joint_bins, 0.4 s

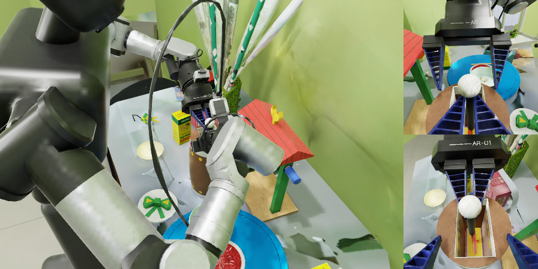R joints -44 -43 32 -109 89 -68 46, 328 35 243, -7 82 -57, 100 8 0, 92. L joints -19 63 -28 -104 -40 -51 4, 321 71 253, 8 -98 -19, -100 -8 -1, 13. Camera 169 -611 851, 14 73 -67, 98 -19 0

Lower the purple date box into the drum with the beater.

128 128 128 128 128 128 128 228 128 124 126 133 127 126 132 0
